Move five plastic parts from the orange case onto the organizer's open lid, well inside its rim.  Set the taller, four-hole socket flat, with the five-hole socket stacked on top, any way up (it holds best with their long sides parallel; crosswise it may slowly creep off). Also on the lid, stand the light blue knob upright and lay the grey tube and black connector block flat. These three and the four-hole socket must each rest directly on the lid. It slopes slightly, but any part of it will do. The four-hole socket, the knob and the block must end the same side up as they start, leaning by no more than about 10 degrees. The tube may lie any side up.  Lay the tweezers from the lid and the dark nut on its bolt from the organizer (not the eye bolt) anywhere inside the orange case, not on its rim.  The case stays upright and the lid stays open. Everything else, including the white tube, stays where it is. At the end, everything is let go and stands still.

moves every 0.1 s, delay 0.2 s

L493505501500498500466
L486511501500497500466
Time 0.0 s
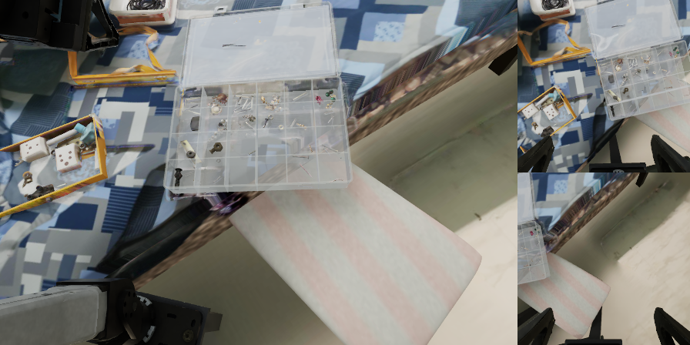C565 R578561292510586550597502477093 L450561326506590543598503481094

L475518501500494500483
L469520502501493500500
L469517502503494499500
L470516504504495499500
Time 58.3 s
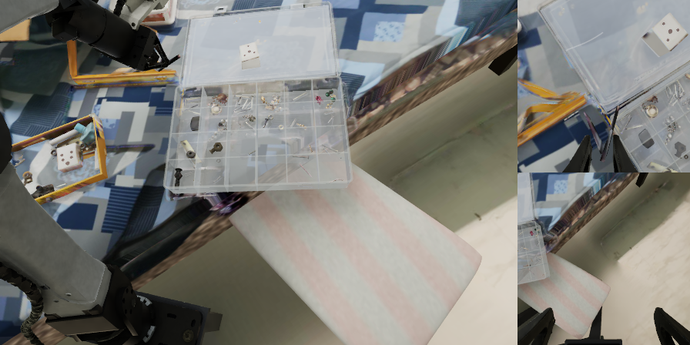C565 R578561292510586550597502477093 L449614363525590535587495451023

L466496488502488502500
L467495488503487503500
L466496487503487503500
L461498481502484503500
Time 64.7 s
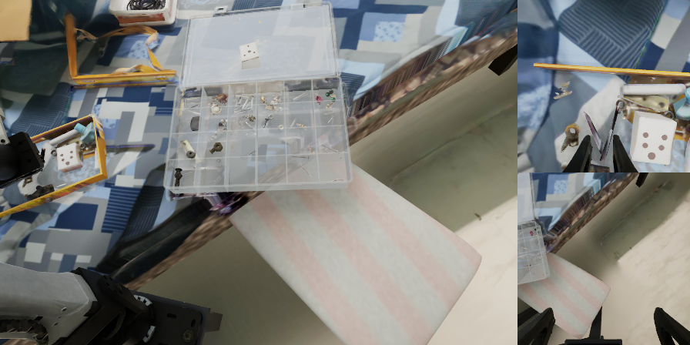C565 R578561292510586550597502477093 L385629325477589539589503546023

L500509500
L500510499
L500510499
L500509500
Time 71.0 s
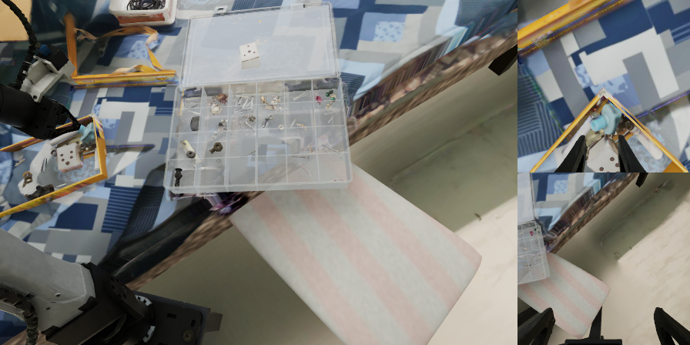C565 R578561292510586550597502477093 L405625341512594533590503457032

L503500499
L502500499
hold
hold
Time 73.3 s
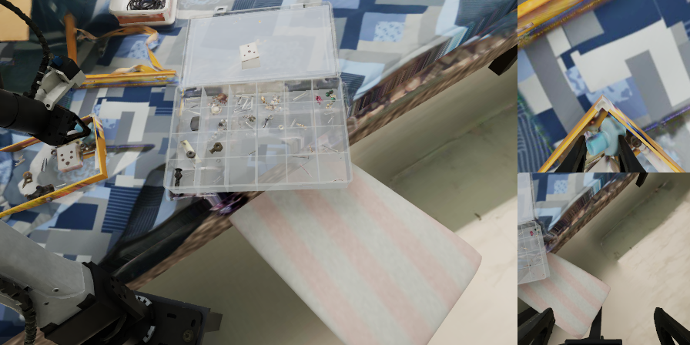C565 R578561292510586550597502477093 L405632341514593533590502456032

L502508495
L502508495
L502507495
L502505496
L501502498
L501501498
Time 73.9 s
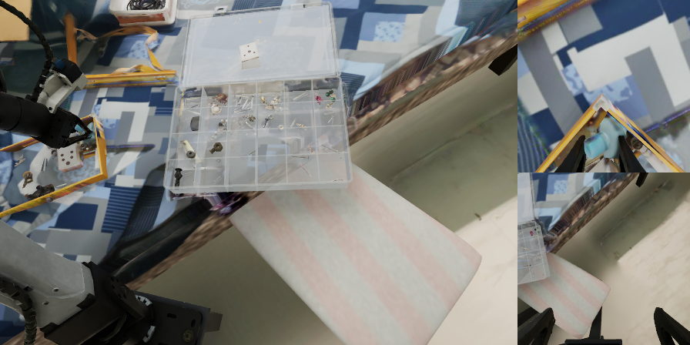C565 R578561292510586550597502477093 L406633341514594532590502456032

L501501498
L501501498
L502501498
L502500499
L502500499
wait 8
L501500499500501500495
L501500499500501500495
L500500499500501500491
L499500501501500501491
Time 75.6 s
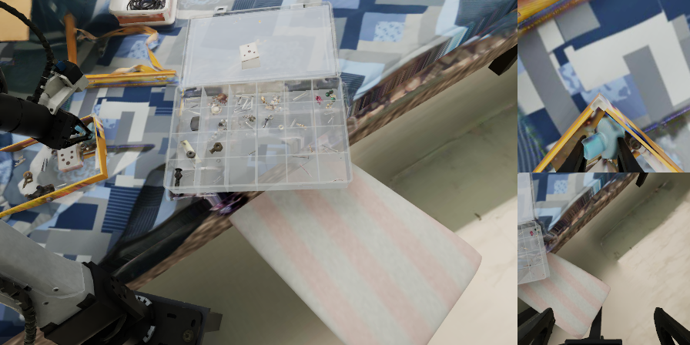C565 R578561292510586550597502477093 L406634340515594532590501456028

L498500501501500501491
L498500501501501501491
L498500501501501501495
L499500501501501501495
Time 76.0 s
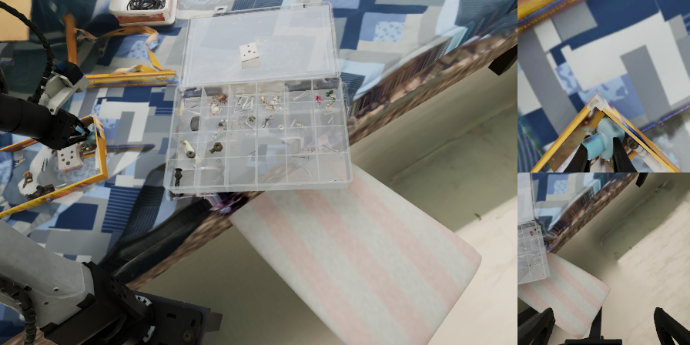C565 R578561292510586550597502477093 L406634340516594531590500456022

L499500502501501501495
L499500501501501501506
hold
hold
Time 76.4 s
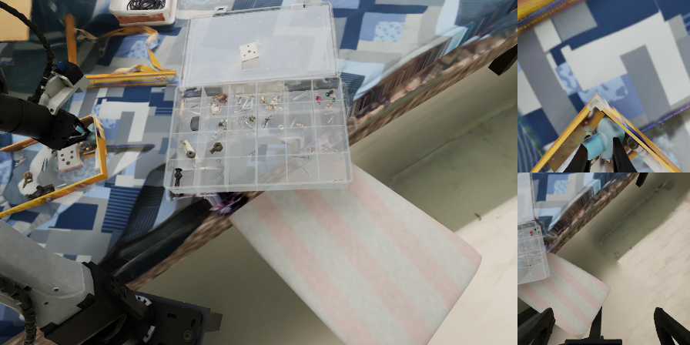C565 R578561292510586550597502477093 L407634340516594531590500455022

hold
hold
hold
hold
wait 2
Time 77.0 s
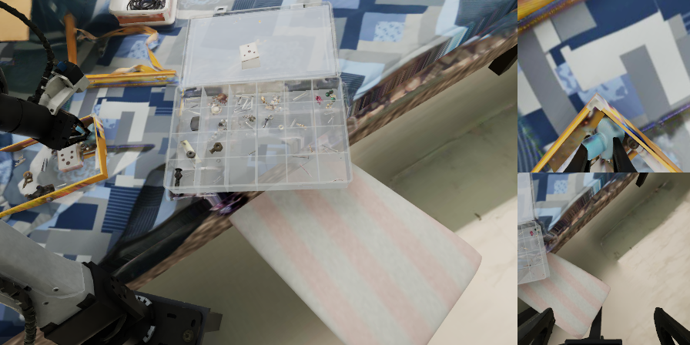C565 R578561292510586550597502477093 L407634340516594531589500455022

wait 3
L499497501
L499494500
L498490500
L499487500
L499487500
L499487500
L498487500
L499487500
L498487501
L498487501
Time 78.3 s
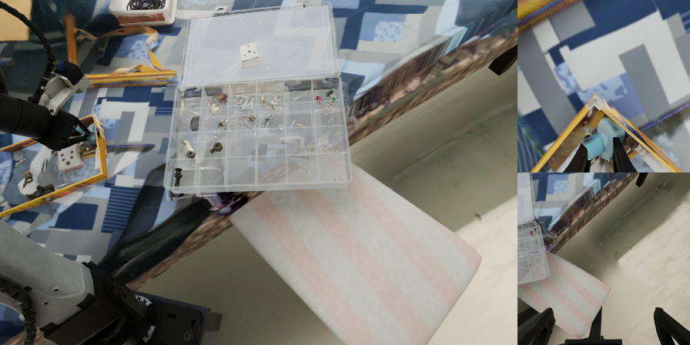C565 R578561292510586550597502477093 L407634340516594531589500454022

L498487502
L497487502
L497487502
L498487502
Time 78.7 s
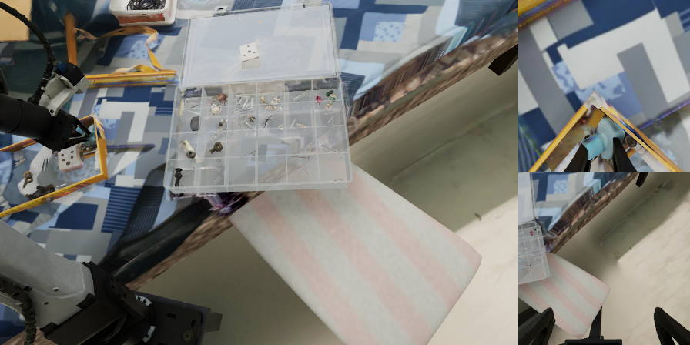C565 R578561292510586550597502477093 L407634339516594531589499454022

L497487503
L497487503
L497487503
L497487503
L497487503
L497488503
L497491504502499502500
L497495504
L497498504
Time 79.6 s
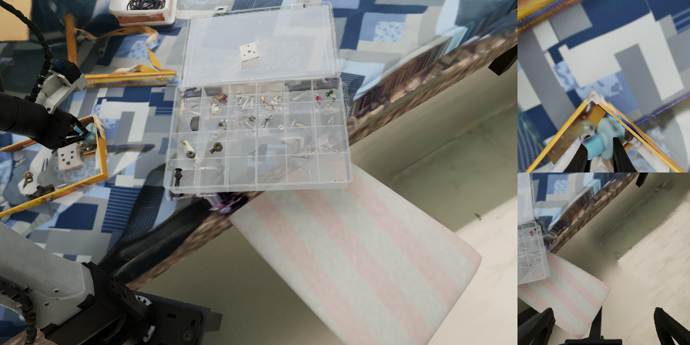C565 R578561292510586550597502477093 L407631339516594530589499454022

L497499504
L497499504
L497499504
L496499504
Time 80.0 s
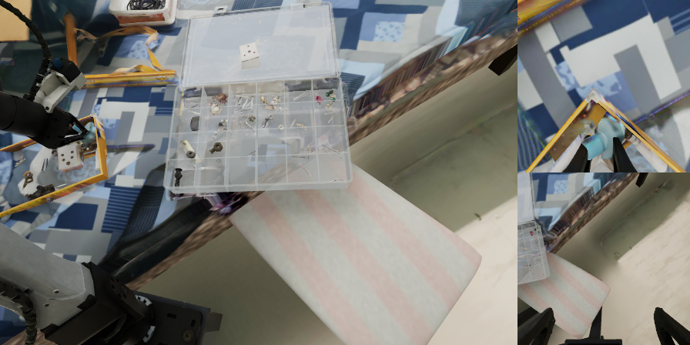C565 R578561292510586550597502477093 L407631339516594530589499454022

L496499504
L497499504
L496490504
L494481504
L495466504
L497456504
L516453507500498501500
L534456511498497499500
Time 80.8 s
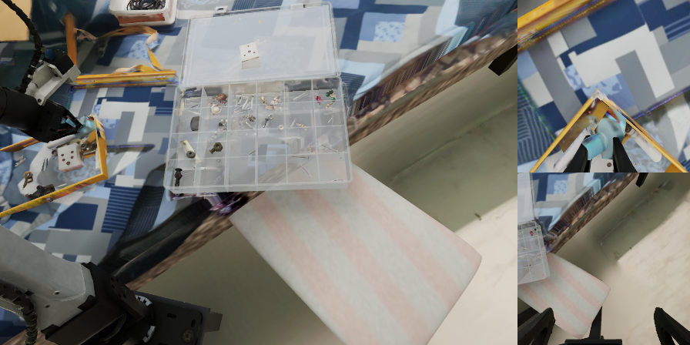C565 R578561292510586550597502477093 L406625340516594531589500454022

L546471513496496498500
L546484513496495499500
L538494511495493500500
L521498508496492501500
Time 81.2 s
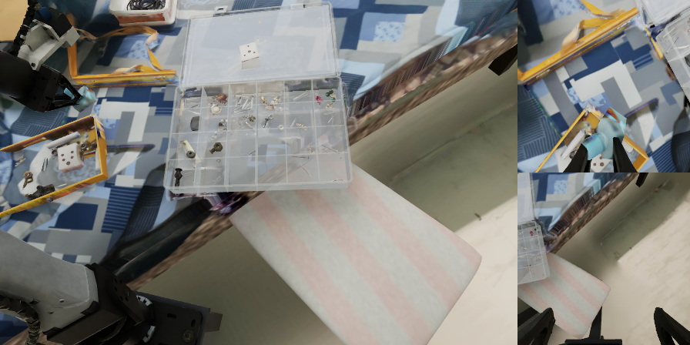C565 R578561292510586550597502477093 L415611344517593533588501452022

L520499511498493502500
L524498515499493503500
L530497519500493503500
L523496518502494503500
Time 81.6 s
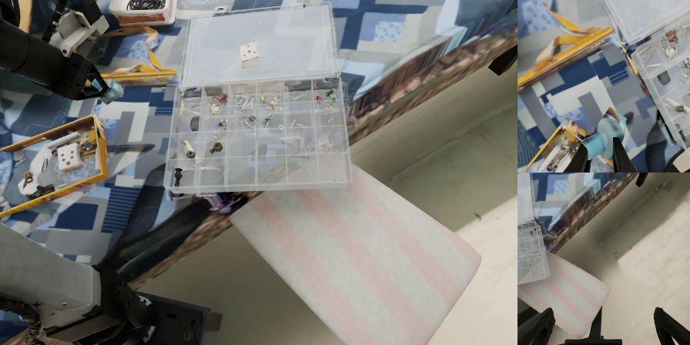C565 R578561292510586550597502477093 L429610346519594528589496454022

L521497520502493503500
L521498521502493504500
L528498525503493504500
L523501522503495503500
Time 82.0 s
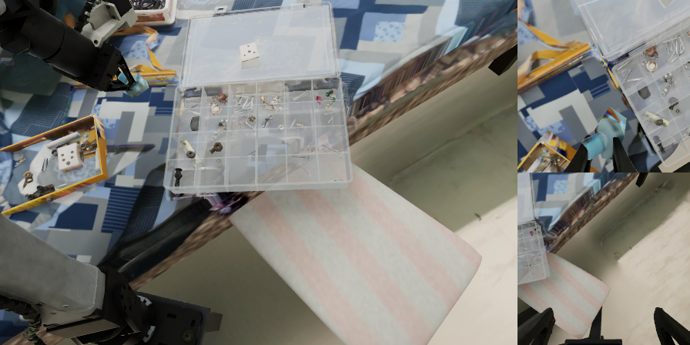C565 R578561292510586550597502477093 L440609349519595526589495455022

L522504523502493503500
L523507524501493503500
L529508528501493503500
L524510524500494503500
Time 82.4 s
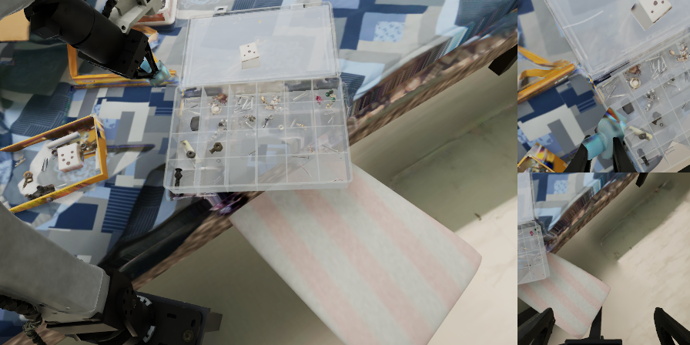C565 R578561292510586550597502477093 L451607352518595527589496455022

L523511523500493503500
L524510524500493503500
L531510527500493503500
L525510522500494503500
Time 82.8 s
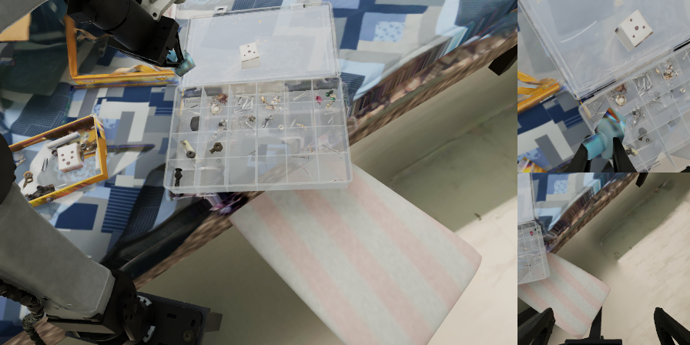C565 R578561292510586550597502477093 L461607356517595527590496456022

L525512520500494503500
L525512520499493503500
L531512524499493503500
L537514524499494503500
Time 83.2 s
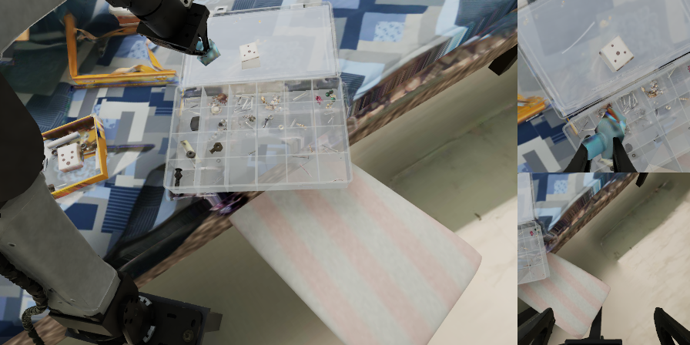C565 R578561292510586550597502477093 L472606361517595527590496457022

L538516522499494503500
L530517520499494503500
L529519521499493503500
L530521522499493503500
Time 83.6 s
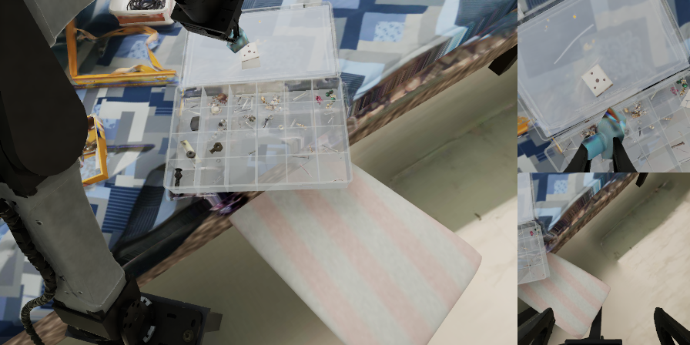C565 R578561292510586550597502477093 L485606366517595527590496457022

L523520519499493504500
L524524517499494504500
L523527516498494504500
L516525516499494503500
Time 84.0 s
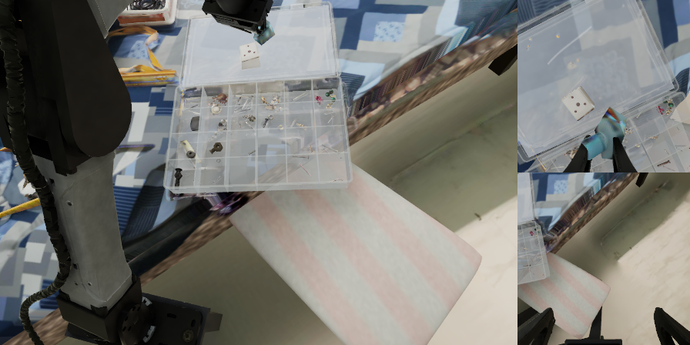C565 R578561292510586550597502477093 L496608371517595526591495459022

L515529514499494503500
L512531512499495504500
L510527514500495503500
L509529512501496503500
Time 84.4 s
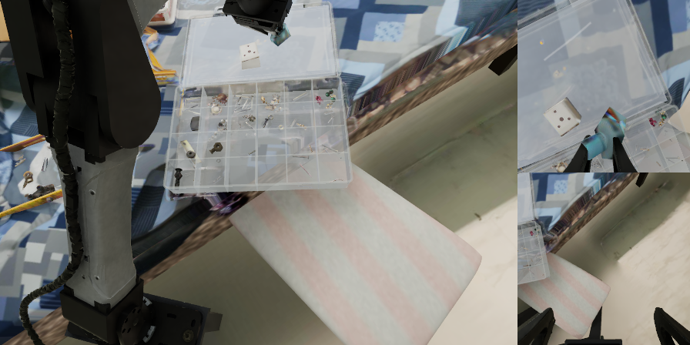C565 R578561292510586550597502477093 L503611373517595525592494461022

L506529510501495503500
L505528512501495503500
L504529512501496503500
L503531511501496504500
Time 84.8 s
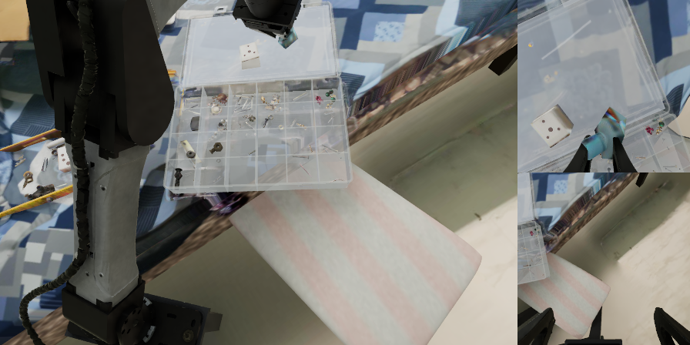C565 R578561292510586550597502477093 L506614374517596524592494462022

L502527512502497503500
L502525512503497503500
L501525511502497503500
L501528510501497503500
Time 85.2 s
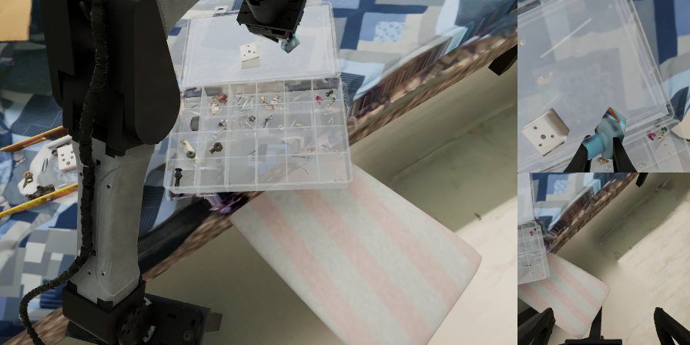C565 R578561292510586550597502477093 L507617374516596524593494463022

L500530508501497504500
L500529508501497504500
L500527507501497503500
L499525507501497503500
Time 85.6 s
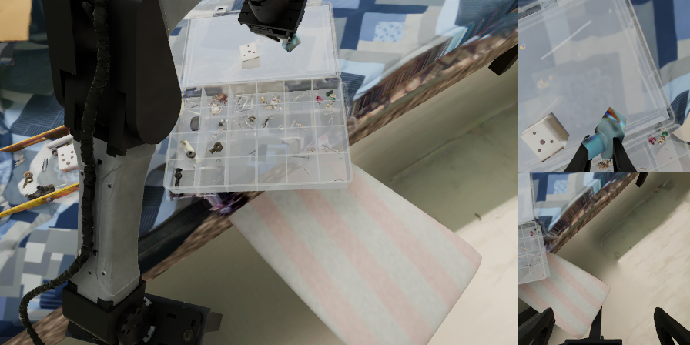C565 R578561292510586550597502477093 L507618375516596524593494463022

L499525507500497503500
L499523507501497504500
L499522508501497504500
L499522508501497504500
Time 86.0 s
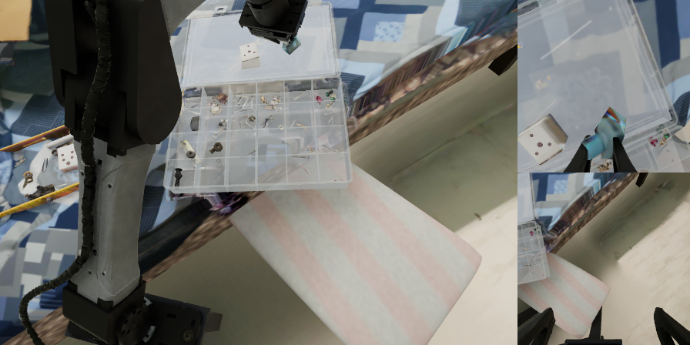C565 R578561292510586550597502477093 L507619375516596524593494463022

L499522508501497503500
L499522508501497503500
L499522508501497503500
L499522507501497503500
L499522508501497503500
L499520506500497503500
L499517505500497503500
L499515505501498503500
L499513505501498503500
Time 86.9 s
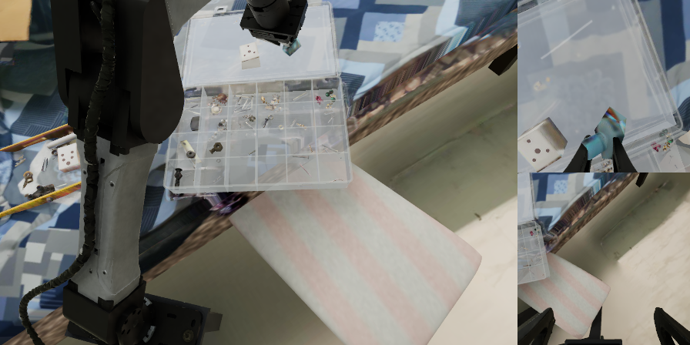C565 R578561292510586550597502477093 L507621375516596524593494464022

L499513505501498503500
L500512504501498502500
L500512504
L500513504
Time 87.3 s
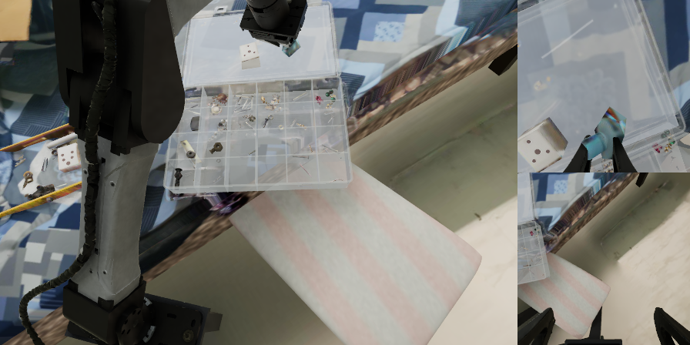C565 R578561292510586550597502477093 L507622376515596525593495464022

L500512504
L500513504
L500513504
L500513504
L500513504
L500513504
L500513504
L499512503
L499510501
L498505501
L499502501
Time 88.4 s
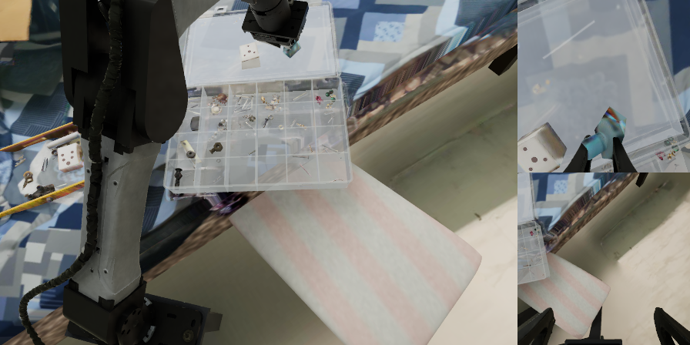C565 R578561292510586550597502477093 L507624376514596525594496465022

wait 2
L499504500
L499506500
L499509500
L500509500
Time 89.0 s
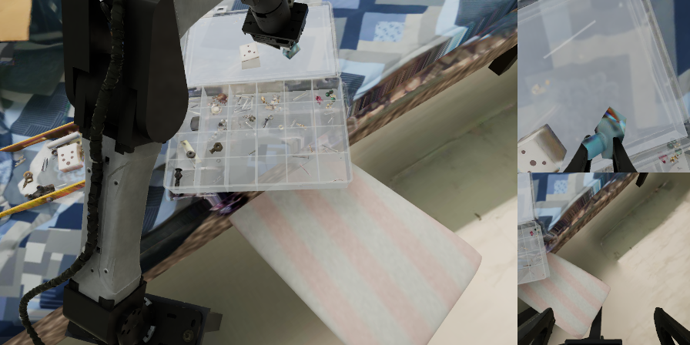C565 R578561292510586550597502477093 L507625376513596526594496465022

L500509501
L500510501
L500510501
L500509500
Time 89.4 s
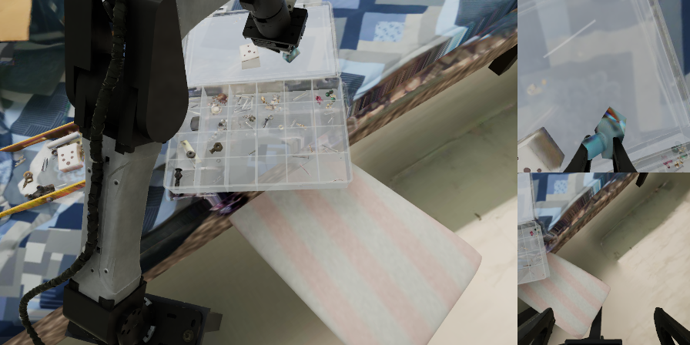C565 R578561292510586550597502477093 L507627376513596525594496466022

L500510500
L500500500
L500500500500500500500
hold
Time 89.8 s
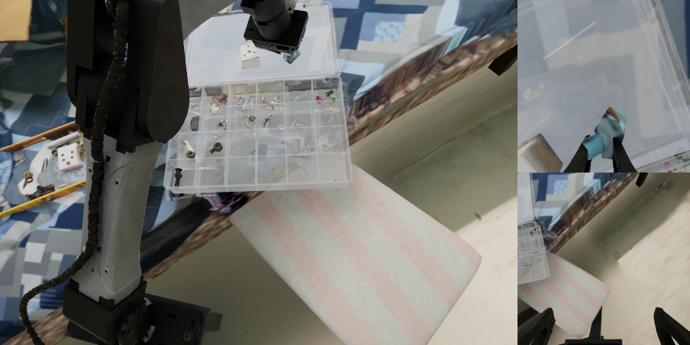C565 R578561292510586550597502477093 L507628377514595526594496466022

hold
L500500499500500500514
L500500499500500500514
L500500499500500500509
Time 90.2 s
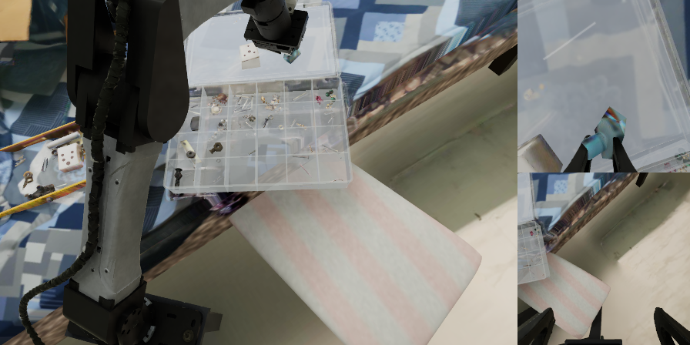C565 R578561292510586550597502477093 L507628377514595527594496466024

hold
hold
hold
L500489500
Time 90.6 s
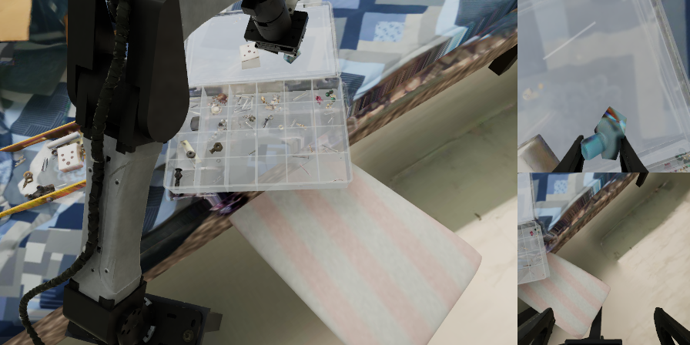C565 R578561292510586550597502477093 L507629377514595527594496466035

L500479500
L495463495498497501500
L492449490496493502500
L484453478495492502500
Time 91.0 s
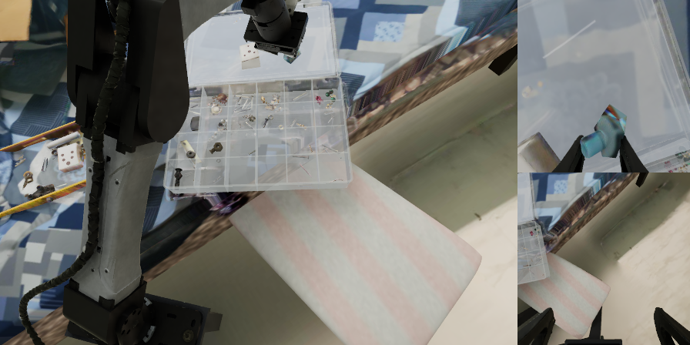C565 R578561292510586550597502477093 L507628377513596526594496466035

L475465466494491503500
L469473456493491504500
L475473467496493503500
L476473472499494501500
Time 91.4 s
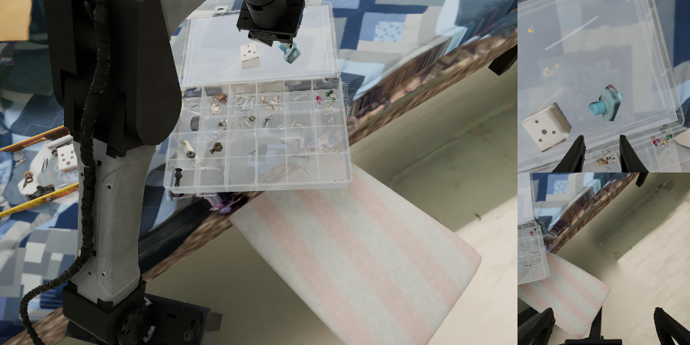C565 R578561292510586550597502477093 L503620371509597521596497472035

L475476471500494500500
L470480464500494501500
L476478477502495500500
L476479480503495499500
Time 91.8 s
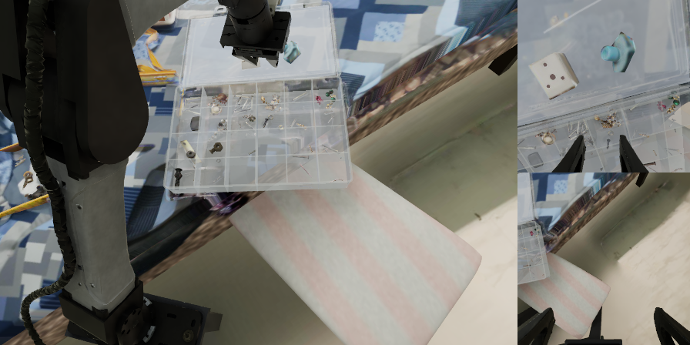C565 R578561292510586550597502477093 L496617359505599515597499477035

L475482479503494499500
L472486471501494500500
L471486470501494500500
L471487470501494500500
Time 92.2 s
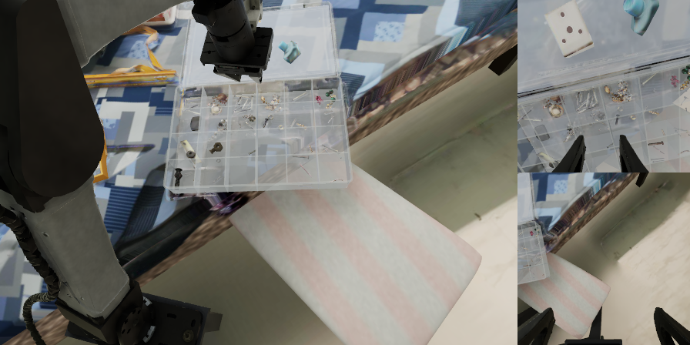C565 R578561292510586550597502477093 L489616350503599514598499481035

L475489476502494500500
L475493476501493501500
L476497475501493501500
L481497482501494501500
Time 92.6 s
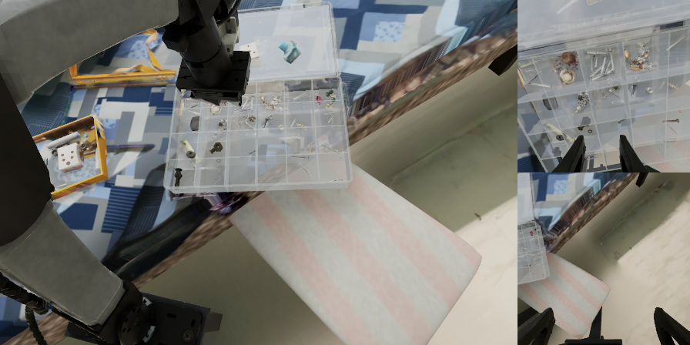C565 R578561292510586550597502477093 L481616339501599511599500486035

L482499484500494501500
L484501488501494501500
L485502488500494501500
L487502490500494501500
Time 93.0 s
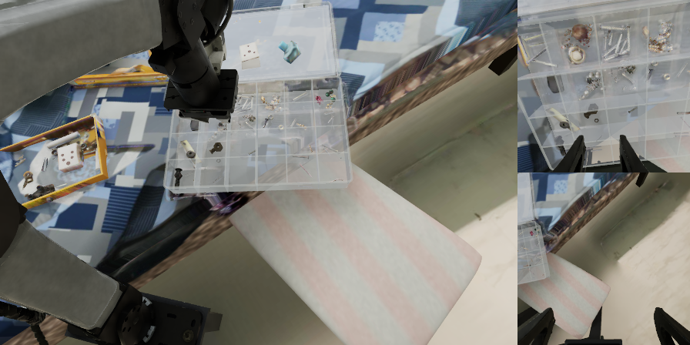C565 R578561292510586550597502477093 L476619333499600509600501491035

L490500495501494500500
L491501496501495500500
L492499497502496500500
L494497499502496500500
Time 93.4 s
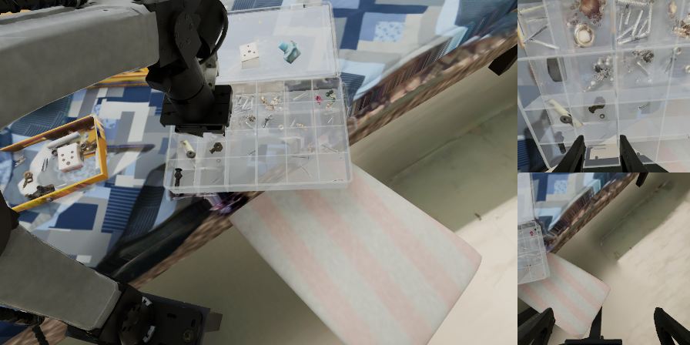C565 R578561292510586550597502477093 L473623329497600506600503496035

L494498500502496501500
L494498501502496501500
L494499500501497501500
L495500500501497501500
